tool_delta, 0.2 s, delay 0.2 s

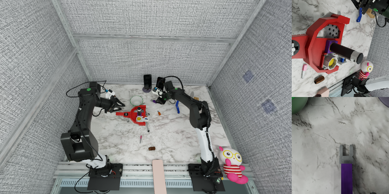R 122 833 618, -50 81 30, 51 0 86, 40. L -137 635 412, 74 64 20, 62 -77 17, 33. Camera 882, 2 79 62, 100 -2 0

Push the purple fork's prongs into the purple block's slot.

R494502526498499501501 L500500500500500500499
